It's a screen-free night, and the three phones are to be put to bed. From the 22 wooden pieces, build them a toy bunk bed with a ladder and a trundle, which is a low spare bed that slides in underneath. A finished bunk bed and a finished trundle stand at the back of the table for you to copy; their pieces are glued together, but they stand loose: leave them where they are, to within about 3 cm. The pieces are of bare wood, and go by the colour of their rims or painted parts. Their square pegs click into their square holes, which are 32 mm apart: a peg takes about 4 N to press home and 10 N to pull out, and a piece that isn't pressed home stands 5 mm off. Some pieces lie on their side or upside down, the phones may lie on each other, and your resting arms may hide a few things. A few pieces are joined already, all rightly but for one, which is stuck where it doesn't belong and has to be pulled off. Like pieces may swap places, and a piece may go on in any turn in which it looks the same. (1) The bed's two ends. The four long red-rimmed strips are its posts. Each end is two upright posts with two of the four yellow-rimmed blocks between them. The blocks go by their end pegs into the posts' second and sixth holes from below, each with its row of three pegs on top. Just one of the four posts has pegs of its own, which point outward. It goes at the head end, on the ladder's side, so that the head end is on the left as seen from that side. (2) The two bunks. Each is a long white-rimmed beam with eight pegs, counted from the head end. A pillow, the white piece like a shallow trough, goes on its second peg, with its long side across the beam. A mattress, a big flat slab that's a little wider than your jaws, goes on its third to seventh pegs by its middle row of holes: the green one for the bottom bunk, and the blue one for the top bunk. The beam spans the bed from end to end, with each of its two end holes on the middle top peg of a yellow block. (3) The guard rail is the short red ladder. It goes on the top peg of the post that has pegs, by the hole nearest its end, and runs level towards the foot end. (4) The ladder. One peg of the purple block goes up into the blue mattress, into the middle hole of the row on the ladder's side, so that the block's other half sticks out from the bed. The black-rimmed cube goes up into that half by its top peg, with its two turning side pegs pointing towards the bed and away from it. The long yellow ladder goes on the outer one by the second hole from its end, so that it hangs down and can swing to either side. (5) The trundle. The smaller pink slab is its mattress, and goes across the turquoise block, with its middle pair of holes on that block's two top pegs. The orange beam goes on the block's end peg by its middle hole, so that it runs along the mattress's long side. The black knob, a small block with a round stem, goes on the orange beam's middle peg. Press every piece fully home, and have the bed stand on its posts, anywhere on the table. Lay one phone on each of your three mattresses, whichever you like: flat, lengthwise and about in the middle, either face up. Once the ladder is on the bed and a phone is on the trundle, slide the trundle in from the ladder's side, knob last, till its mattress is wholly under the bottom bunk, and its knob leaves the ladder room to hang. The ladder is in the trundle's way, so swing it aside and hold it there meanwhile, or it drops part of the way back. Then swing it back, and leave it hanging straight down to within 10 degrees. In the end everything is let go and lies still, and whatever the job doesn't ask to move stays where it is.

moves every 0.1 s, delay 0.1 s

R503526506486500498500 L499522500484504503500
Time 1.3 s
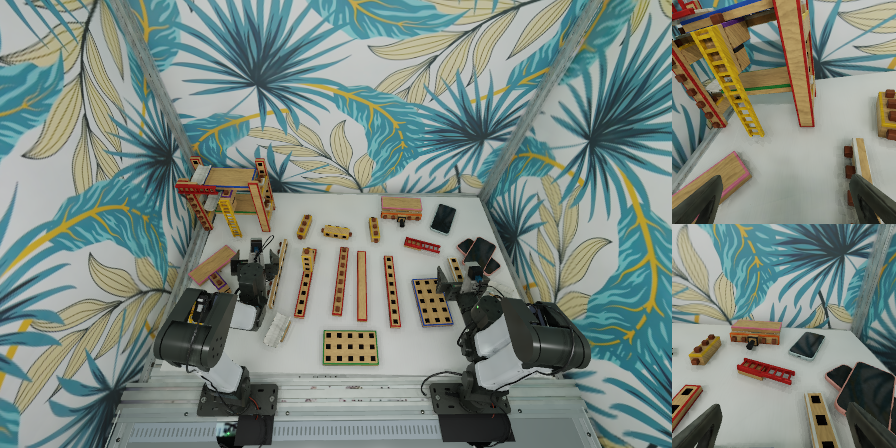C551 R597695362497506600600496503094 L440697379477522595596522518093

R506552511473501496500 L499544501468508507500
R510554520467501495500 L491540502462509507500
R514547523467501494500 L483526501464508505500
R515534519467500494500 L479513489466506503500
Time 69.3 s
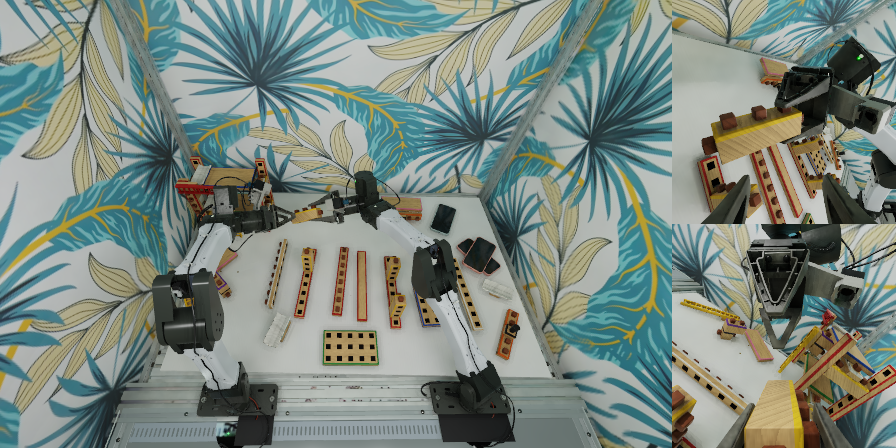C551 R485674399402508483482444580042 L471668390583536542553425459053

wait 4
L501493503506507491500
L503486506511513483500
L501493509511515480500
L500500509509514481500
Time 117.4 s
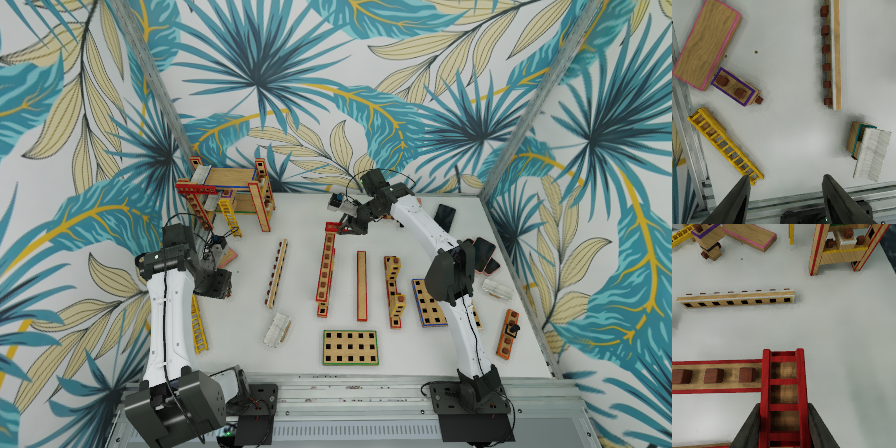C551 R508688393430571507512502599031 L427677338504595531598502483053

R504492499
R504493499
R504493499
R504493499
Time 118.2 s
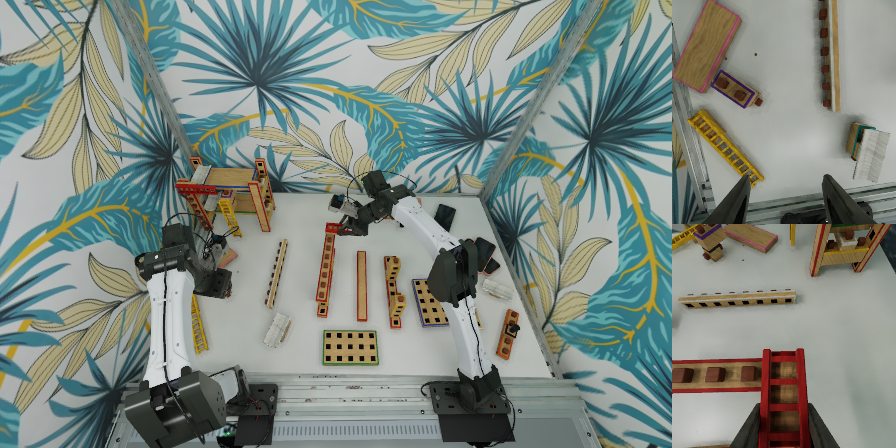C551 R509689393431572507513502599031 L427677338504595531598501482053

R500491500
R499490500
R499491500
R498494499
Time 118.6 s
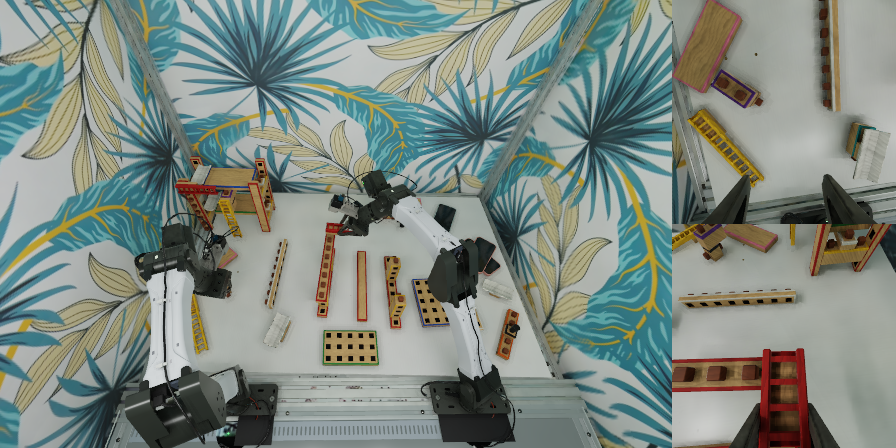C551 R509688393431572508513502599031 L427677338504595531598501483053

R498495500
R498496500
R498497500
R498497500
R499497501
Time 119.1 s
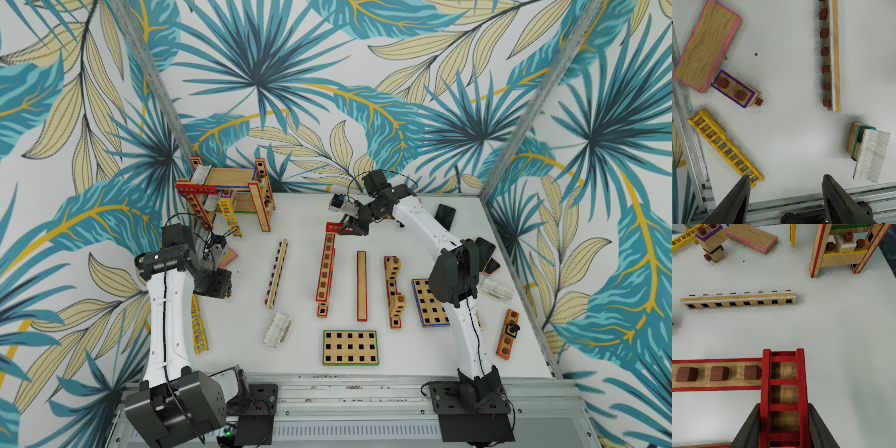C551 R509687392430571508513502599031 L427677338504595531598501483053

R499498501
hold
hold
hold
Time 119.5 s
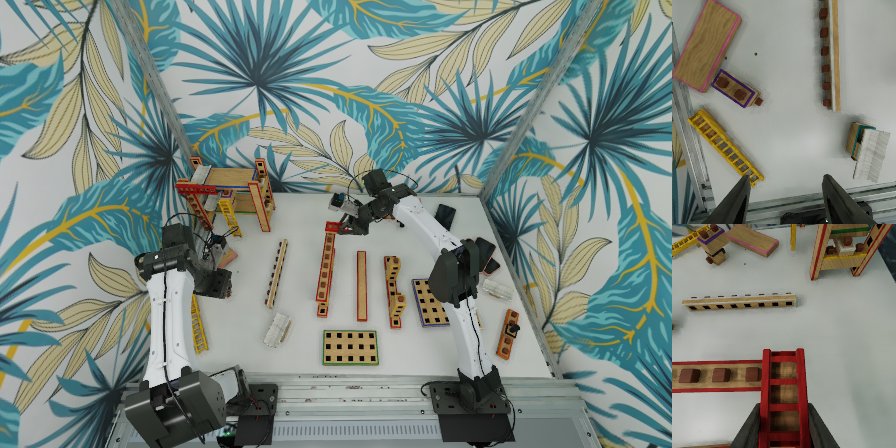C551 R509686392430571508512502599031 L427677338504595531598501483053

hold
R500503501
R501505502499500500490
R500505502
R500505501
R500507501
R501509500
R501509500
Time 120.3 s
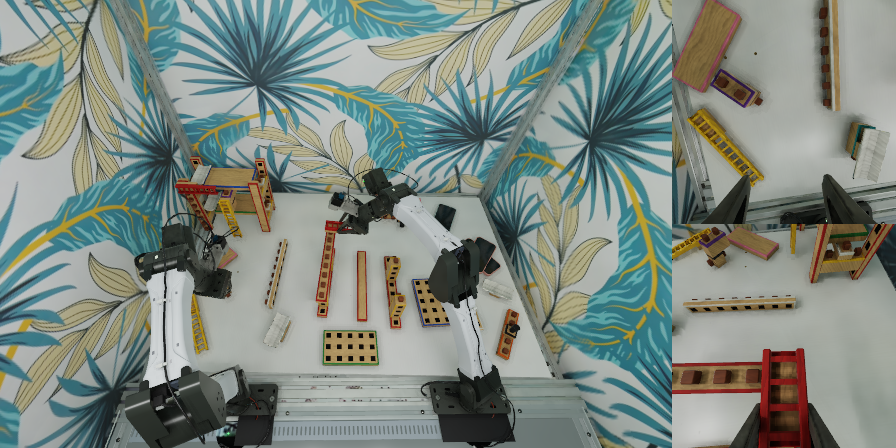C551 R509686393429570508512501599031 L427677338504595531598501483053

R501509501
R501509501
R501509501
R500508500
R500508500
R500508500
R499508500
R499508499
R500506500
R500503499
hold
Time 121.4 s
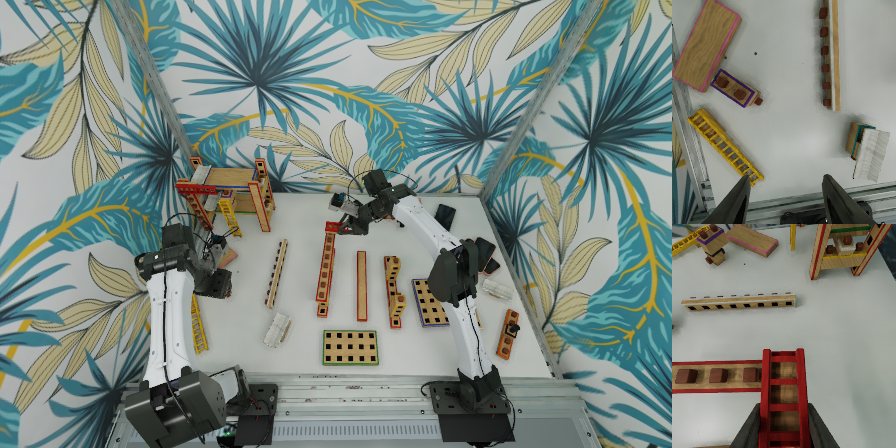C551 R509687393429571507512502599031 L427677338504595531598501483053

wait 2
R500502500
R501502500
R501502500
hold
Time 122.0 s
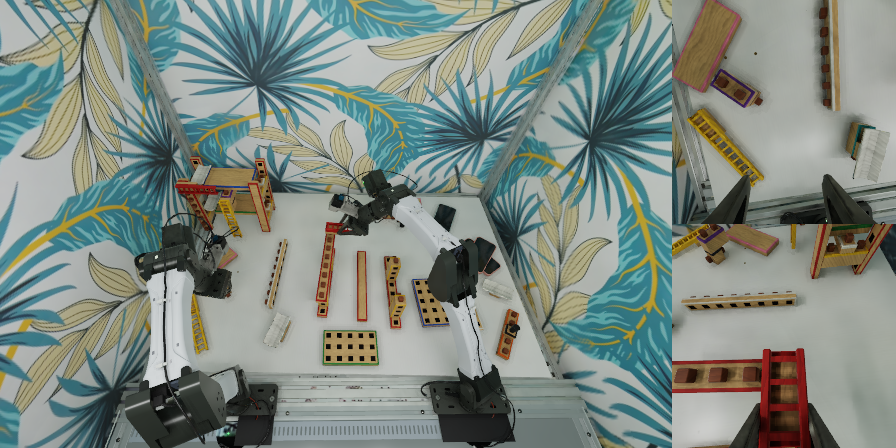C551 R509688392430571506512503599031 L427677338504595531598501483053

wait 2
R500498500
R500498500
R500498500
R500498500
R500497500
R500497500
R500497500
R500497500
R500498500
R500499500
R500502500
R500504500499500500490
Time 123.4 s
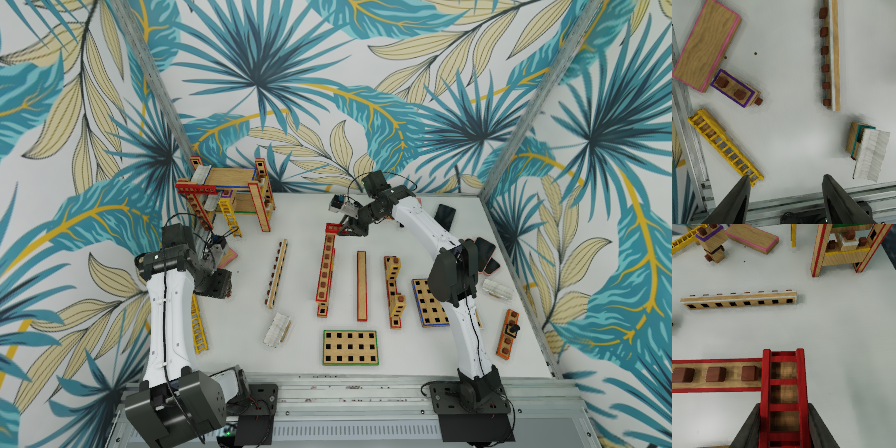C551 R509689393430571506512503599031 L427677338504595531598501483053

R500504501
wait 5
R504516498497501496490
R509530495494502493490
R509530495494502493490
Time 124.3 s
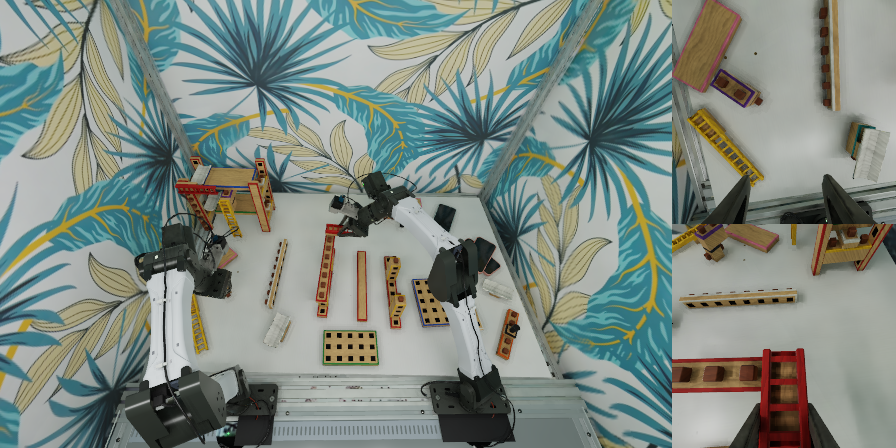C551 R509690393430571506512503599031 L427677338504595531598501483053

R513540492492502489490
R518548490489503485490
R523559488487505481490
R527570484484505478490
R527570484484505478490
R527569484484505478490
R526569484484505478490
R526569484484505478490
R527569484484505478490
R527569484484505478490
R527569484484505478490
R526569484484505478490
R526569484484505478490
R527569484484505478490
R527569484484505478490
R527569484484505478490
R526569484484505478490
R500500500500500500490
hold
R501502500
R501503499
R502503499
R502502499499501497490
R502502499499501497490
R502502499499501497490
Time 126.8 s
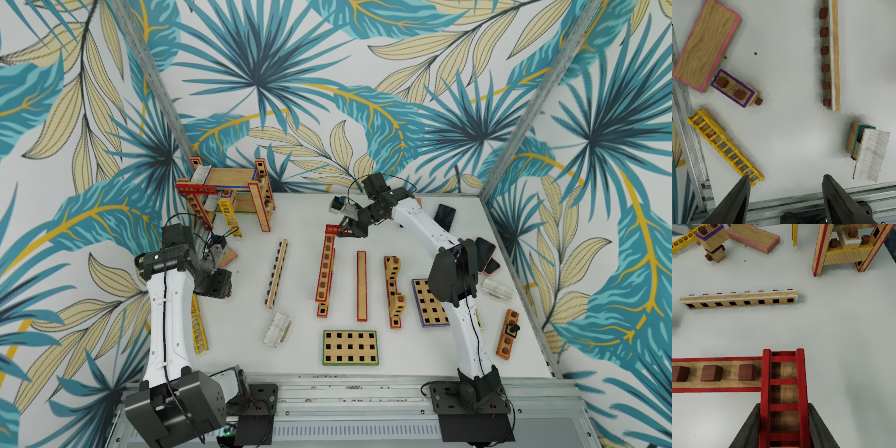C551 R509691393429570506512504599031 L427677338504595531598501483053

R502502500
R502502500
R501502500
R501503500
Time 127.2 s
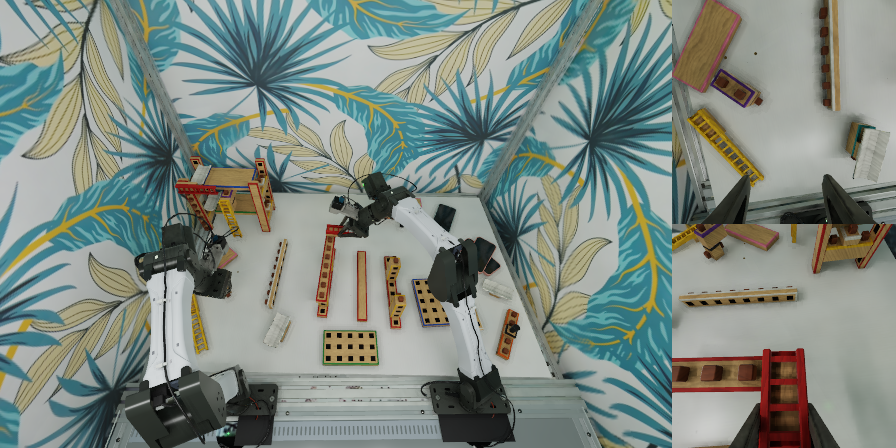C551 R509691393430571506512504599031 L427677338504595531598501483053

R501502500
R501502501
R501502501
R500502501
R500502500
R500502500
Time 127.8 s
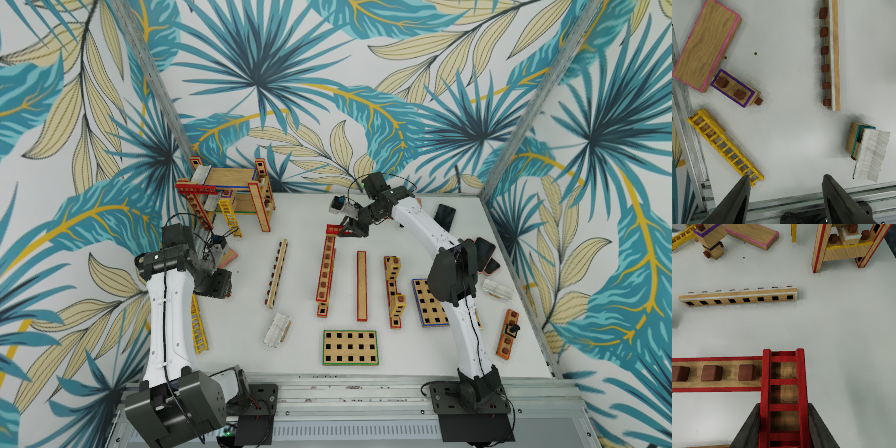C551 R509690393430572506512504599031 L427677338504595531598501483053

R501502500
R501500500
R501498500
R501498500
R500498501
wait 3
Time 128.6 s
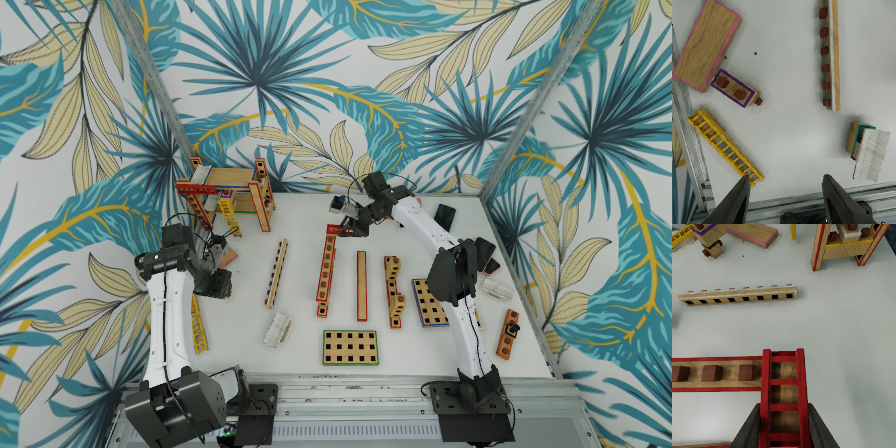C551 R510690393431572506513504599031 L427677338504595531598501483053

hold
hold
R500499500500500500490
R502500500499500499490
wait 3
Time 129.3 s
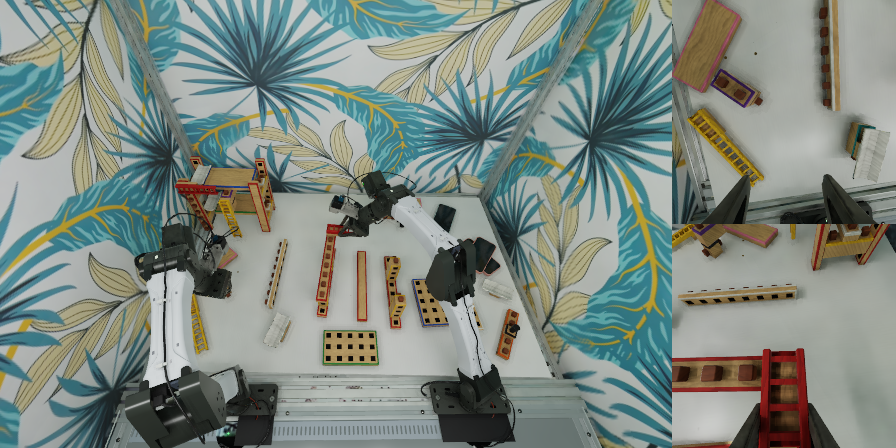C551 R510690393431573505513505599031 L427677338504595531598501483053

hold
R501502499501501500490
R502504500
R503505499
R504503500
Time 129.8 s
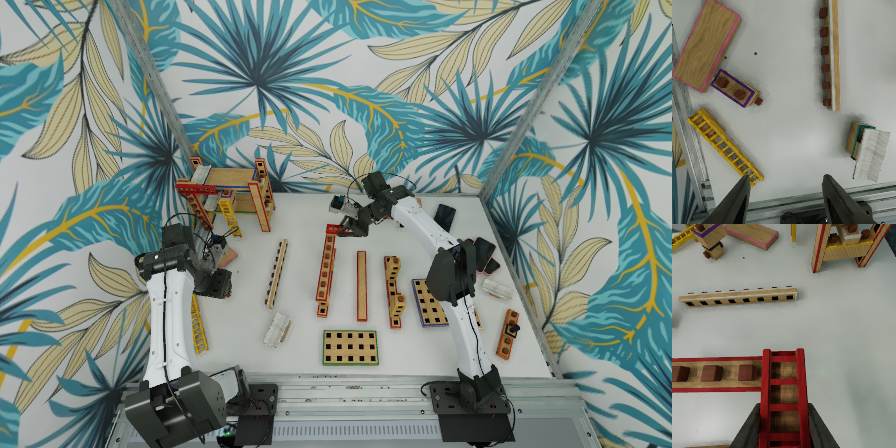C551 R509690393430571506512504599031 L427677338504595531598501483053

R507515496498502496490
R511526494496502493490
R514534492493503490490
R517542491491503487490
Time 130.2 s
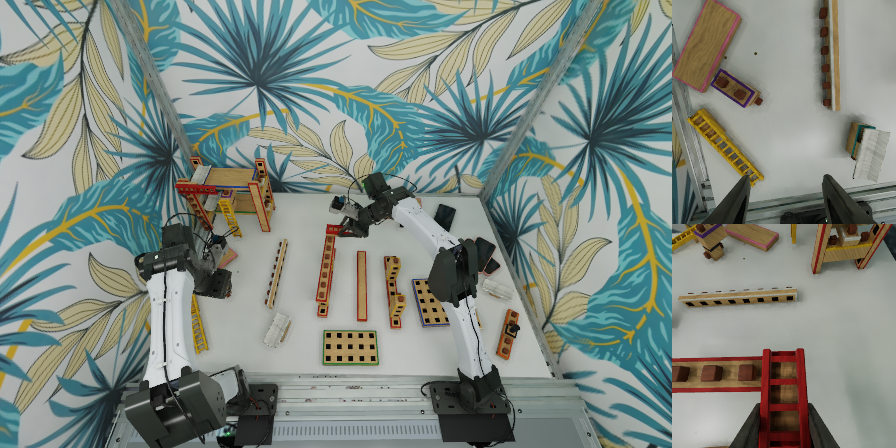C551 R509691393430571506512504599031 L427677338504595531598501483053

R520549489489504485490
R522554487488504483490
R524558486486505482490
R524558486486505482490
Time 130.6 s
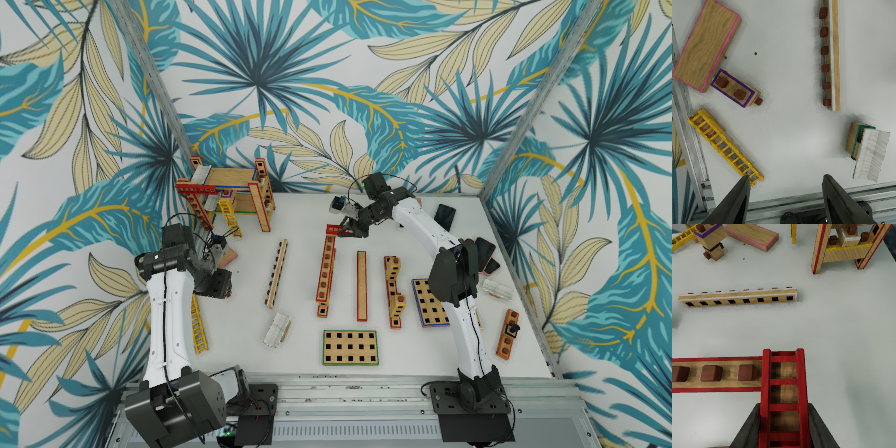C551 R509691393430571506512504599031 L427677338504595531598501483053

R525562485485505481490
R526565484485505480490
R527567483484505479490
R527567483484505479490
R527567483484505479490
R527567483484505479490
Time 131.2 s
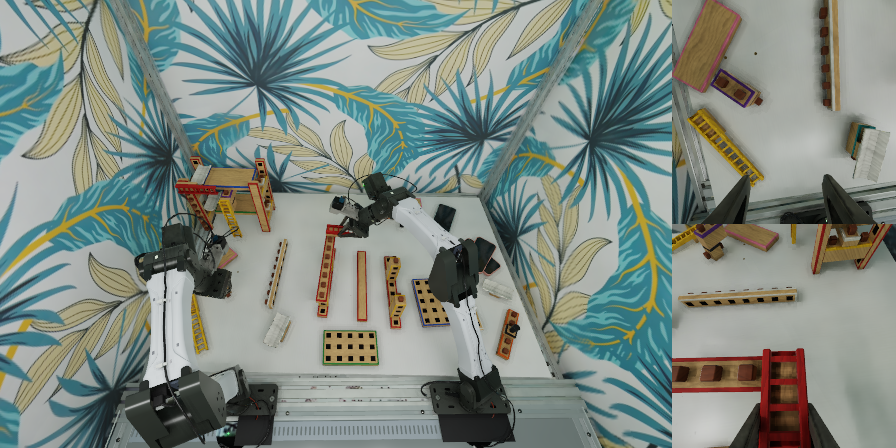C551 R509691393430571506513504599031 L427677338504595531598501483053

R527567483484505479490
R527567483484505479490
R527567483484505479490
R527567483484505479490
R527567483484505479490
R527567483484505479490
R527567483484505479490
R527567483484505479490
R527567483484505479490
R527567483484505479490
R500500500500500500490
hold
R501502500
R501503500
R502502501
R503501501500501499490
R502501501
R502501501
R502501501
R502501501
R502501501
R502501501
R502501501
R502501501
R502501501
R502501501
R502501501
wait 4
R501498501
R501496501
R501496500
R500497500
R499498500
R499498500
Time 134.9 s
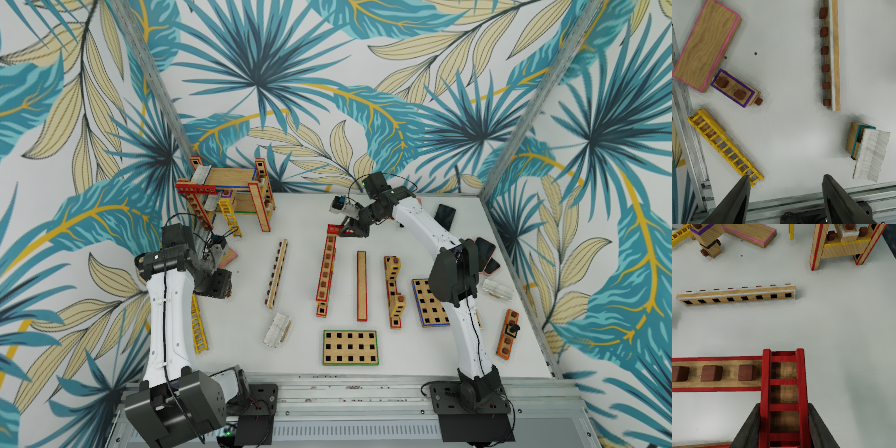C551 R510690393431572507514504599031 L427677338504595531598501483053

R499498501
R499498501
R499498501
R499498501
R499498500
R498498499
R497498499
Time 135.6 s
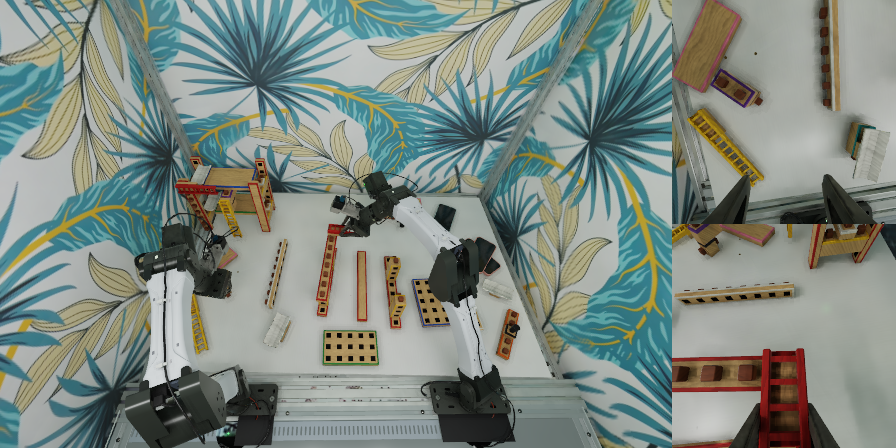C551 R511690393432573507514504599031 L427677338504595531598501483053

R497498499
R497498499
R497498499500499501523
R497498499500499501523
R498498499501499501521
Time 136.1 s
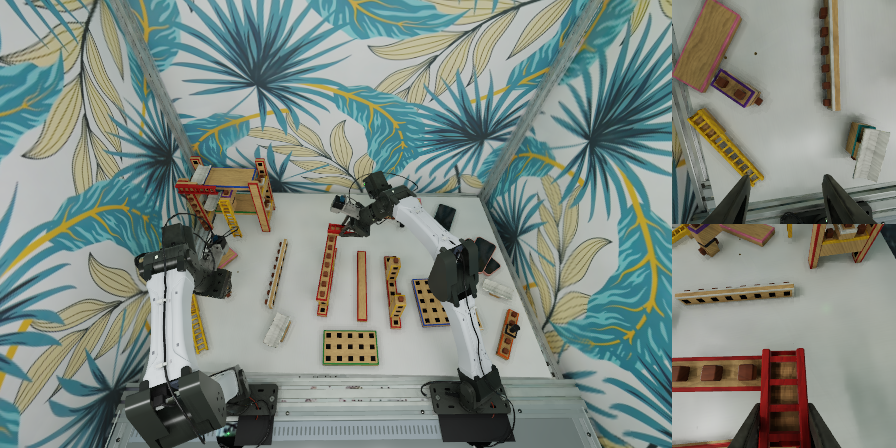C551 R511691393432573507515504599051 L427677338504595531598501483053

R497497499
R497497499
R497497498
R498497499
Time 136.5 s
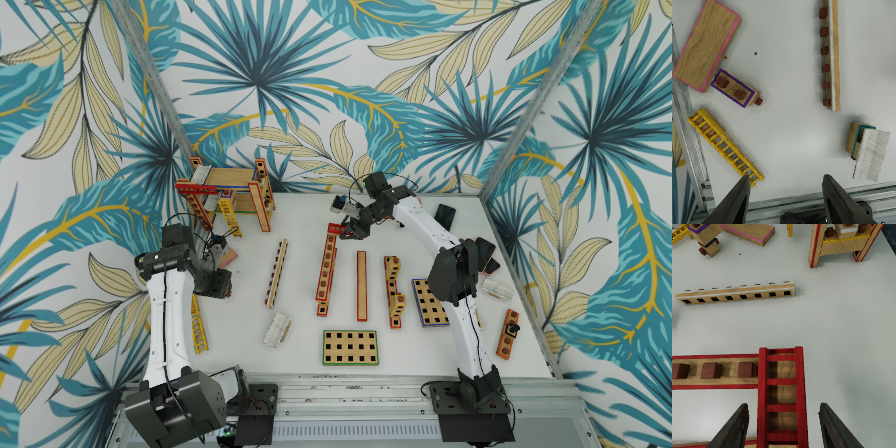C551 R511691393431572507514504599052 L427677338504595531598501483053

R499498499
R500496500
R500495500
R500495500
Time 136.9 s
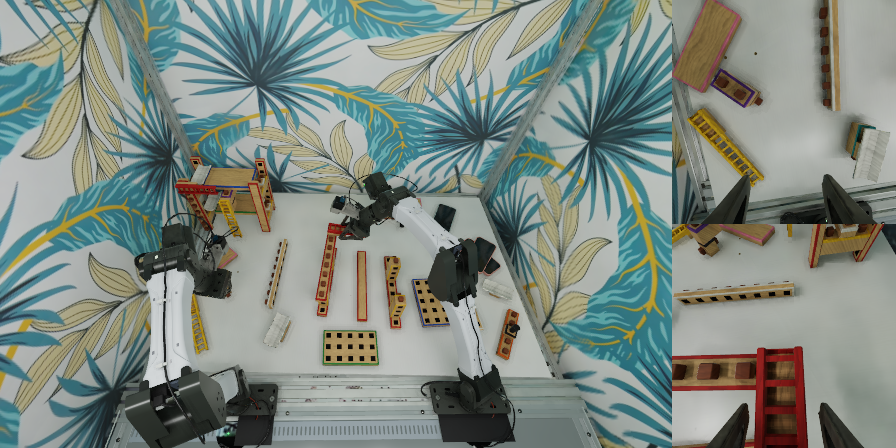C551 R511691393431572507514504599052 L427677338504595531598501483053

R500495499
R501495499
R501495499
R501494500
R500493500
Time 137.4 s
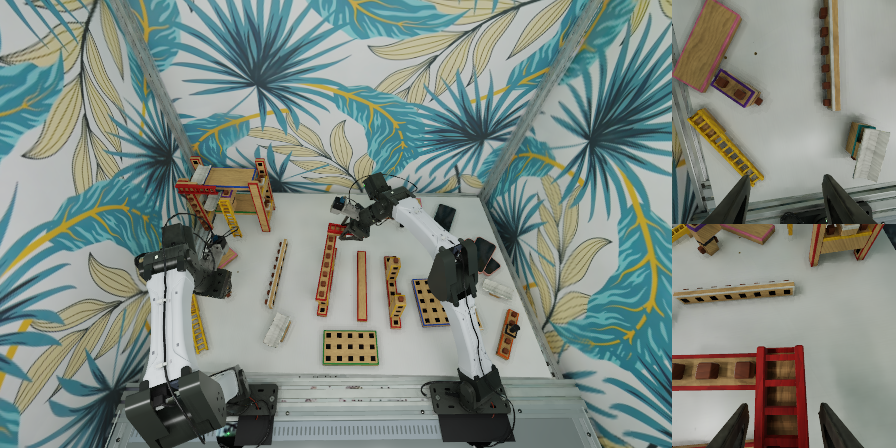C551 R511692393431572507514505599052 L427677338504595531598501483053

R500494500
R500497500
hold
hold
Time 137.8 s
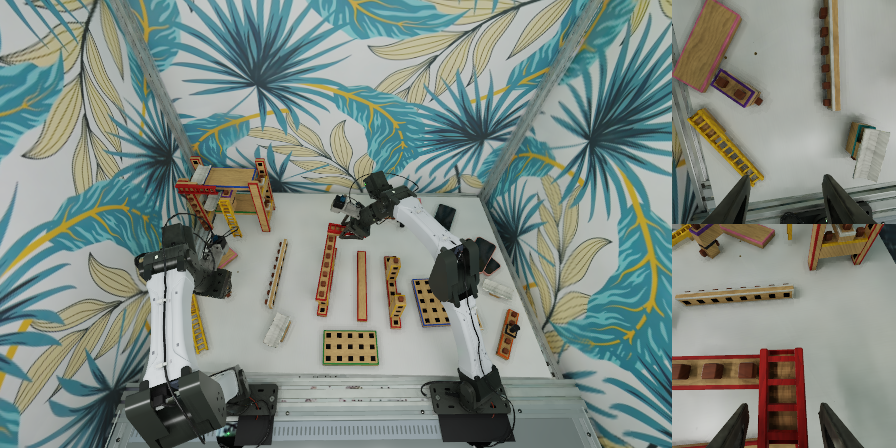C551 R511690393431572507514504599052 L427677338504595531598501483053

hold
R508496497498499499500 L506495528512493491500
R516491493497498499500 L511489555523485482500
R521483492497498499500 L517487570528482474500
R524475494 L523488573528482469500
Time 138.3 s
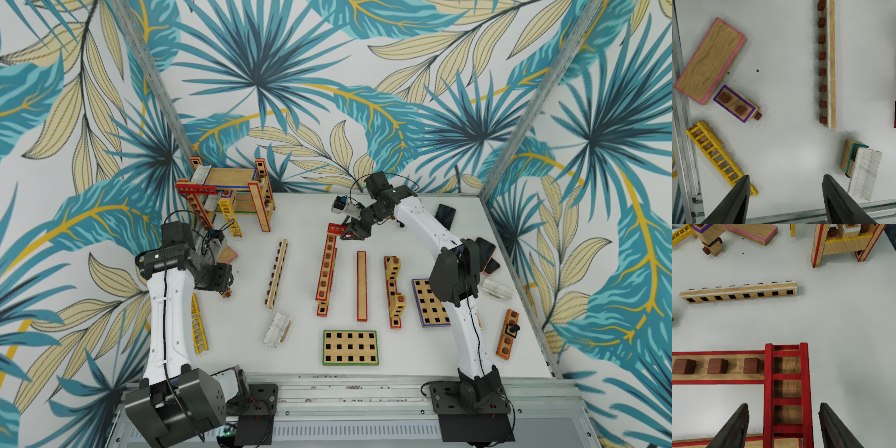C551 R513690392432573505513506599052 L428676348510589544599493493053

R523468498502499501500 L527486568525486465507
R520466499504499502500 L532482564525489463507
R512476497502499502500 L535476560524493461506
R505486496 L537472556523496460500
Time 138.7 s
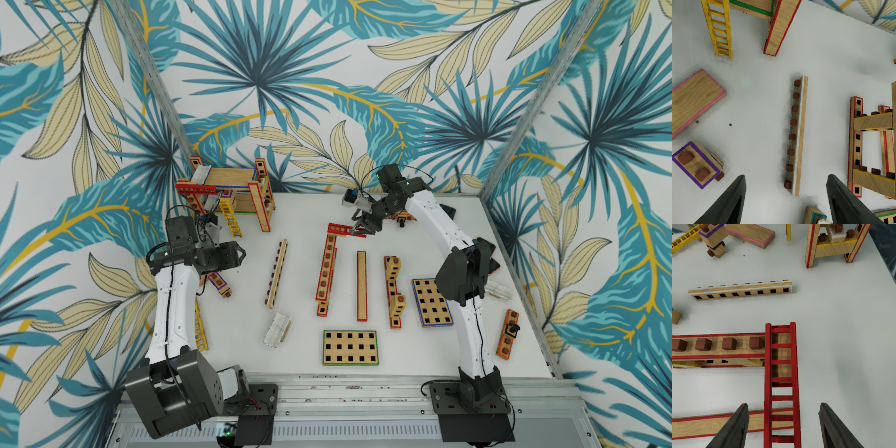C551 R520681393431572508515503599052 L435675365528572563592461504060

R500495496 L539468553520501459505
R500499497 L540467550518504458500
R500499498 L543470545514509458508
R500498498 L545473540511513458506
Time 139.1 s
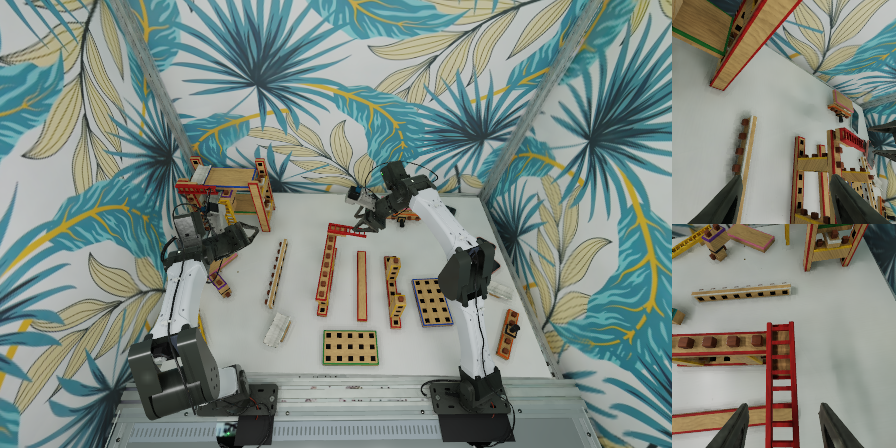C551 R521680392431572508515504599052 L445671380550548572570429499067

R499499499 L549478534507518460500
L551483530505521462500
R499502500 L554493522502525466500
R500504500 L554501517501527469500
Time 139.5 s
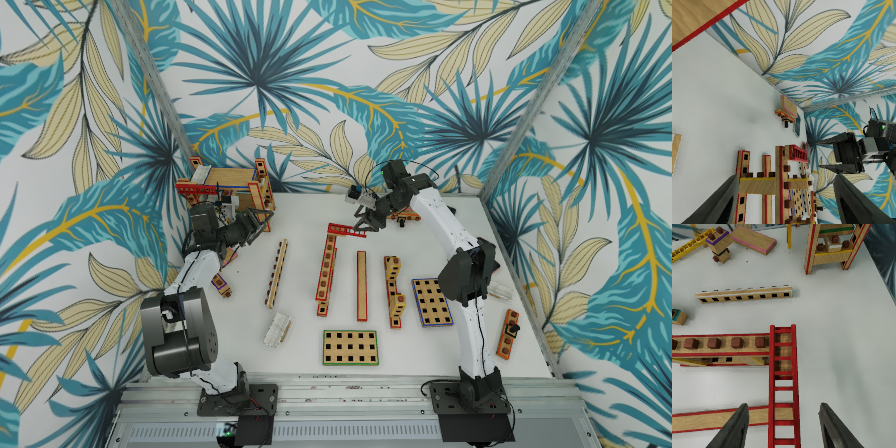C551 R521678392430571507514503599052 L458672392574524563537407492070

R500505500 L554510507500529474500
R500505501 L554515500501529478500
R500505501 L551522491499527484500
R500505501 L548528486497524487500
